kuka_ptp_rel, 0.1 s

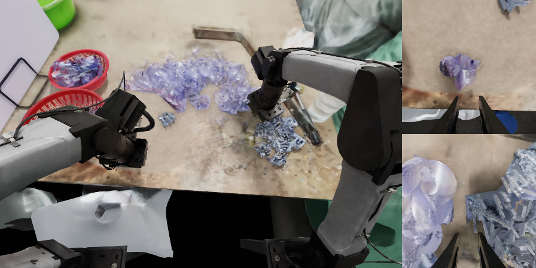R joints 10 123 90 -56 5 72, 402 -222 15, 4 -9 -100, -88 -48 1, 30. L joints -27 85 51 -46 -4 -22, 252 166 53, 19 -1 -98, -7 -100 0, 32. Camera 58 4 558, 46 -4 -89, -4 -100 3

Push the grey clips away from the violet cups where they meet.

R: PTP_REL {A1 -0.01, A2 0.12, A3 0.16, A4 0.04, A5 0.01, A6 0.05}
R: GRIP(31.0)
L: PTP_REL {A1 -0.06, A2 0.87, A3 -1.08, A4 2.47, A5 0.01, A6 0.03}
